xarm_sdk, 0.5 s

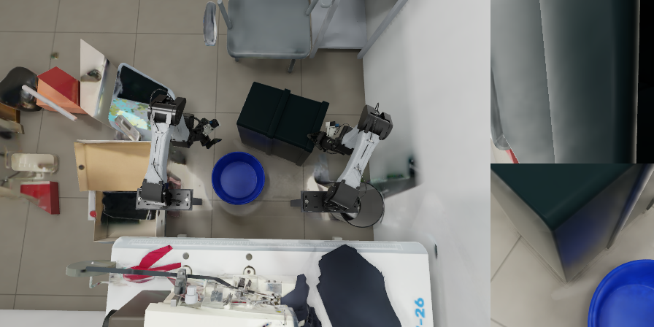R -337 -157 470, -31 69 -66, 90 44 4, 88. L -330 324 429, -44 -65 -62, 28 55 -78, 33. Camera 18 -6 1705, -16 0 -99, -2 100 0
right.set_servo_cartesian([-337.3, -157.4, 469.9, 176.6, -48.6, 118.5])
right.set_gripper_position(815)
left.set_servo_cartesian([-329.8, 323.9, 429.5, -128.2, -3.7, 148.7])
left.set_gripper_position(308)

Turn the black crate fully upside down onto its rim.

right.set_servo_cartesian([-337.3, -157.4, 469.9, 176.6, -48.7, 118.5])
right.set_gripper_position(823)
left.set_servo_cartesian([-324.0, 306.1, 430.1, -128.7, -1.2, 149.9])
left.set_gripper_position(267)
